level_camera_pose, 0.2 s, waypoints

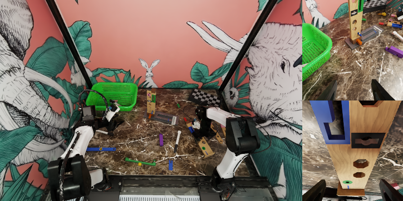R 340 831 360, 10 95 -29, 95 0 32, 86. L -187 698 438, 66 52 54, 63 1 -77, 55. Camera 879, 1 77 64, 100 -1 0
R585708340510595471595500532086 L453675359566552554563501423055

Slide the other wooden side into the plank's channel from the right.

R585712341510596474595499533086 L453675359566552554563501423056
